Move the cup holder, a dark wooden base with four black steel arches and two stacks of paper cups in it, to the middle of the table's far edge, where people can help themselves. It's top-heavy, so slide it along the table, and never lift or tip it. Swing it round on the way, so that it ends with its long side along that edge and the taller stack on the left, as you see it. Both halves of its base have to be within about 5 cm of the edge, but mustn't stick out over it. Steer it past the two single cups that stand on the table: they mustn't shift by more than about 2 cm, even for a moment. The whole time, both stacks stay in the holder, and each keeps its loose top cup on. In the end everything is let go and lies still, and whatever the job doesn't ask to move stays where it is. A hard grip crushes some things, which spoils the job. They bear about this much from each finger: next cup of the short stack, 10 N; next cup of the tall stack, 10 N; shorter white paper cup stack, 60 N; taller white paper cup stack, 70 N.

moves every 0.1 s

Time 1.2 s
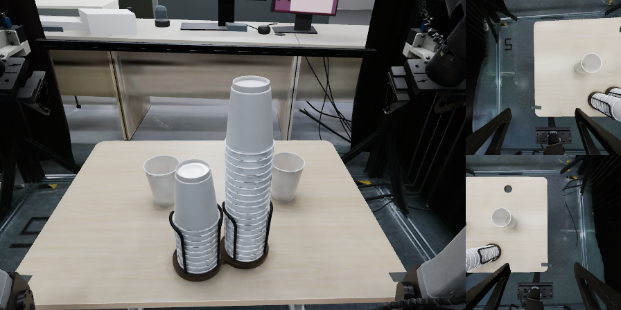C533 R583559383497588547600500506093 L407563378497588547600503501093

R496503498501499500500
R491505495502499501500
R478512487504497501500
R468515481508496501500
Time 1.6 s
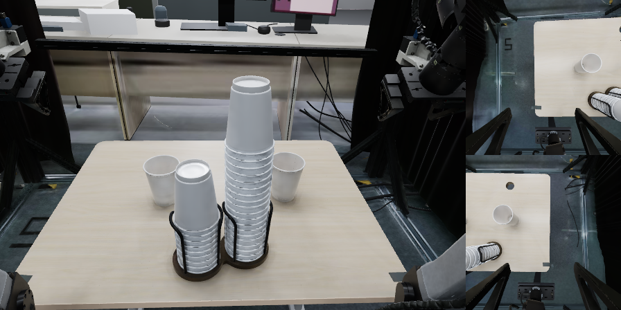C533 R579563380495588547600501510093 L407563378497588547600503501093

R458520475512494501500
R456522475514495502500
R455525477516495503500
R456527480516496504500
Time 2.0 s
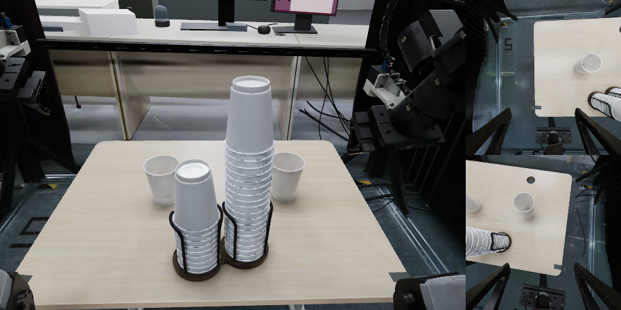C533 R562574368485583554597501525093 L407563378497588547600503501093

R458527483516497505500
R461525485516499505500
R464522488517501506500
R466521489517503507500
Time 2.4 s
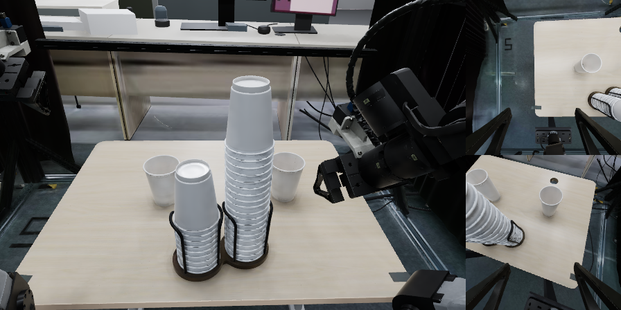C533 R546586358474576560592500540093 L407563378497588547600503501093

R467520489517504509500
R466519488518505510500
R463519487519505512500
R460520487520505514500
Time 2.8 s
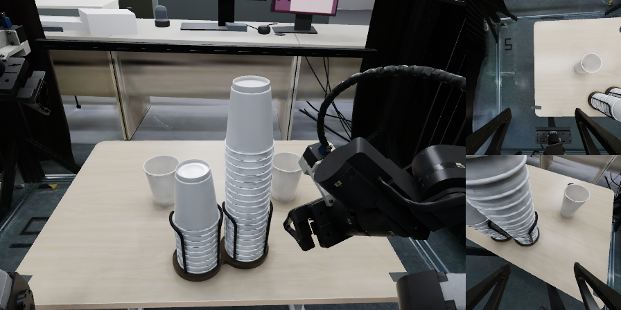C533 R533598348465567566587497549093 L407563378497588547600503501093

R457521488520506516500
R453520488520505518500
R452516489519505520500
R451512490517504521500
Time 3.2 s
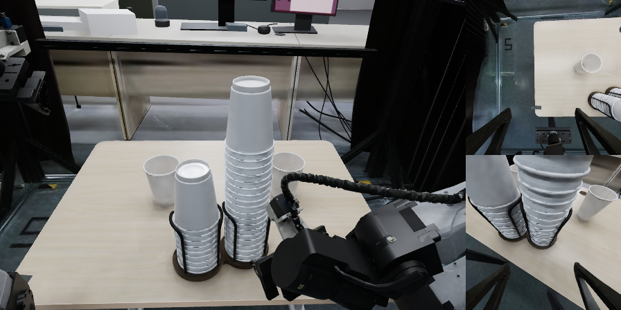C533 R519612341460554574585491552093 L407563378497588547600503501093

R452508491515504522500
R453506491514503522500
R455505492513503521500
R457505492513502519500
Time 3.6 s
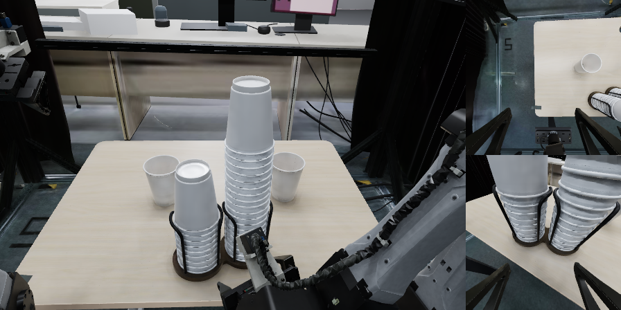C533 R505621337454541579585493553093 L407563378497588547600503501093

R460503494512502517500
R461500494511502516500
R464495495509502515500
R468492495508502514500
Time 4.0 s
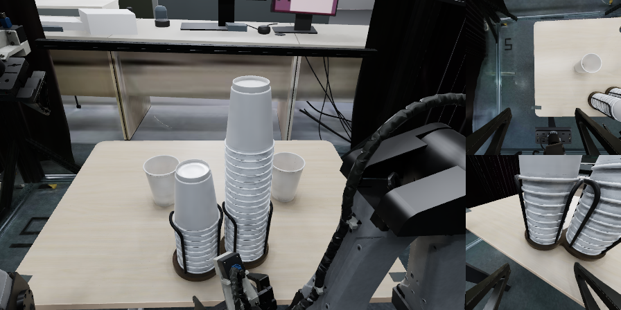C533 R495628335450530581585496553093 L407563378497588547600503501093

R478490497506502511500
R485491499505502508500
R492491500504502506500
R496493500504503504500
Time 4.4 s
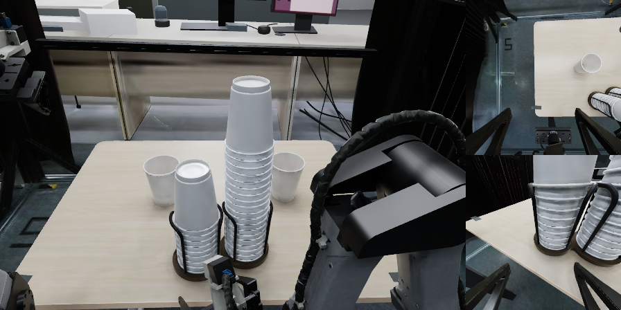C533 R490627335448524582585500553093 L407563378497588547600503501093

R499494501503503502500
R500495501503503502500
R501496501503502501500
R502496501503502501500
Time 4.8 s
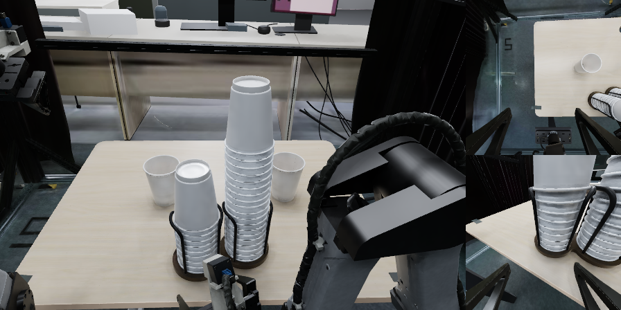C533 R490626335449523583585501553093 L407563378497588547600503501093

R502497500
R501498500
hold
hold
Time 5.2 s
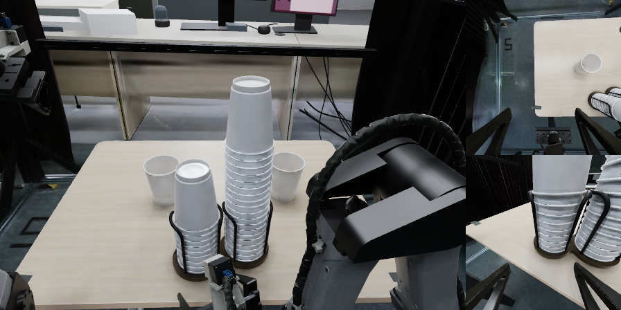C533 R490626335450521584586500552093 L407563378497588547600503501093

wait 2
R500501506499502500500
R500501513499504500500
R498501524499508500500
R498502531500510499500
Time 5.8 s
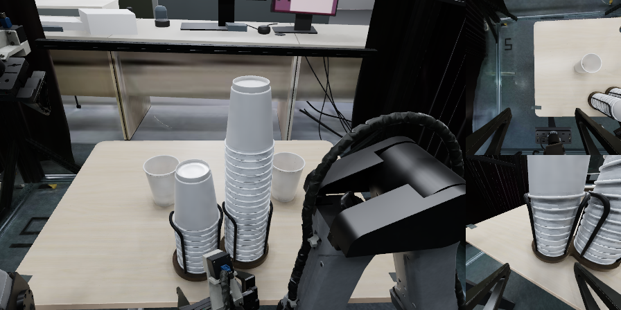C533 R489625338453520586588502547093 L407563378497588547600503501093

R498503528500509498500
R498503523500507498500
R497502519499506498500
R497502518499505497500
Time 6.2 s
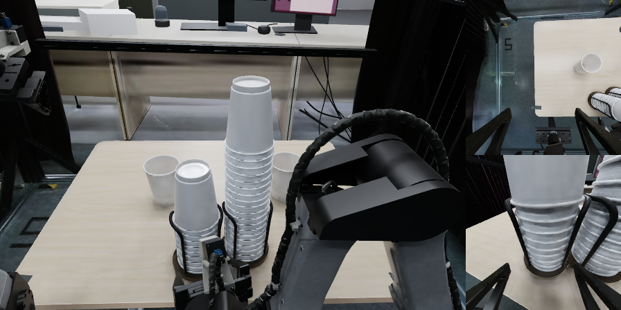C533 R487625345461520590592502540093 L407563378497588547600503501093

R499503515499504497500
R500505512499503497500
R500506511499503497500
R499505511499503498500
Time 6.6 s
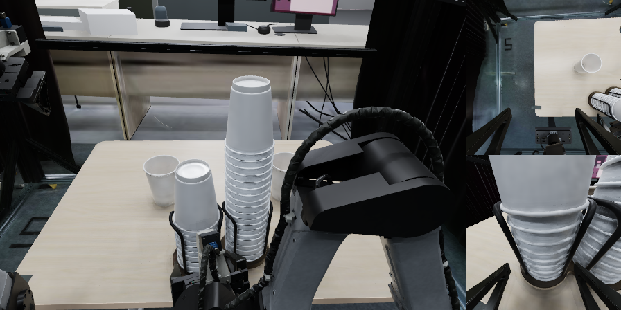C533 R486625349465520591593501536093 L407563378497588547600503501093

R499504511499503498500
R500504510499503498500
R500503509499502498500
R501504507
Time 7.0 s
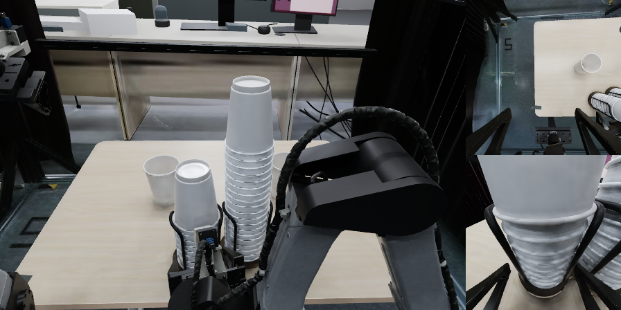C533 R486625351467520592594501534093 L407563378497588547600503501093

R501504505
R501504504499501499495
R501503503499501499495
R501503503499500499490
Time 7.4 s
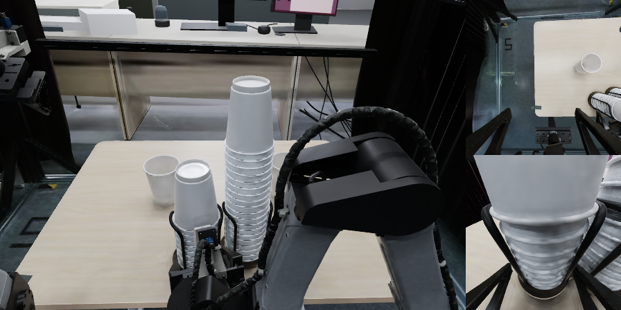C533 R486625351467520592594501533087 L407563378497588547600503501093

R501503503499500499490
R501503503499500499490
R501503502499500499490
R500502500499500499490
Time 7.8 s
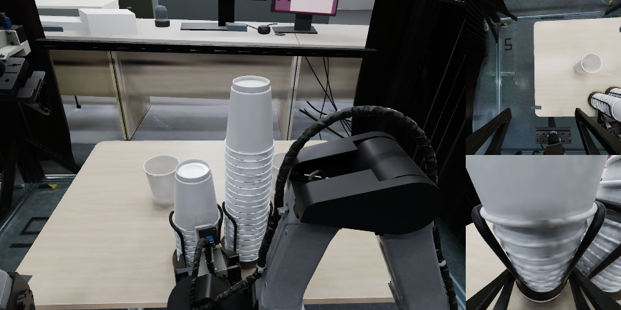C533 R486625352469520593595500532074 L407563378497588547600503501093

R499502499499499500490
R499502499499499500495
R499502499499499500495
R499502500499499500495
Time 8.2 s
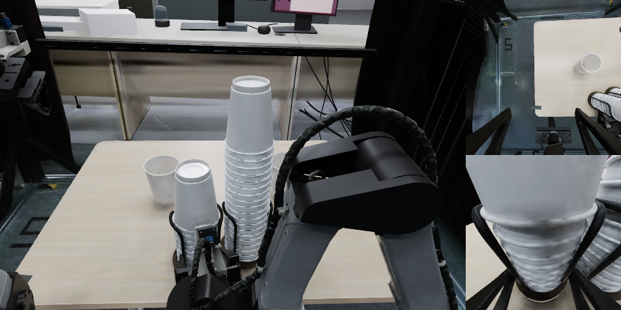C533 R486625352469520593595500532074 L407563378497588547600503501093

R499502499499499500505
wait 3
R499500499 L502502500501501499500
R497498499 L504504501502503499500
R495498502500497500500 L511510501504507499500
R493498506500495500500 L518512502508511499500
R489498514500490500500 L522512503511513499500
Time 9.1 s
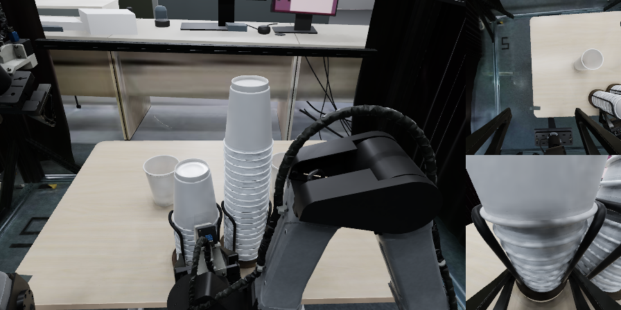C533 R486625353468521592594500533074 L409569377500588547600502497093

R485497521500487500500 L524510506513515499500
R482497526501483500500 L524509509514515499500
R480497527502479500500 L524510510513516498500
R481496524502476500500 L525510510514516498500
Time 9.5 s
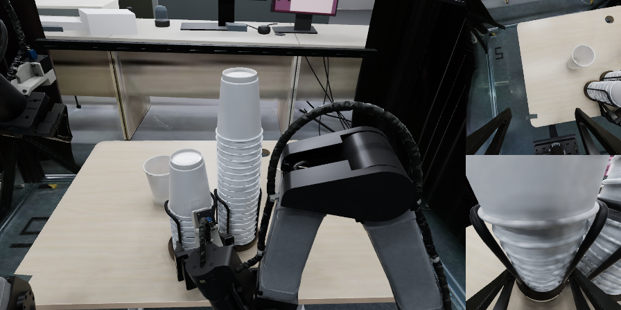C533 R483625363457522588590500544074 L415576377508585553599501484093

R482496520502474500500 L525509510514516498500
R484496516503473500500 L526509509514516498500
R486496512503473500500 L525507509515516497500
R489496508504473500500 L525508509515516497500
